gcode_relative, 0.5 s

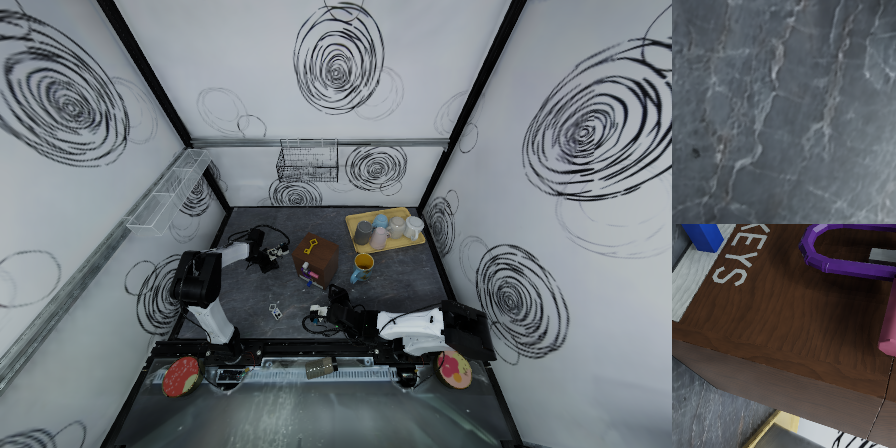R 190 -55 125, 84 36 -40, 35 20 91, 31. L 355 218 18, 20 -33 -92, -85 -52 0, 17. Camera -121 -57 892, 64 -1 -77, -1 -100 1

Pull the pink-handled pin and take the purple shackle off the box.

T1 G91 G1 X-4.3 Y46.1 Z1.0 A1.8 B-8.2 C0.5 S30.4
T2 G91 G1 X-8.9 Y2.9 Z34.7 A-1.8 B-0.5 C0.0 S39.3
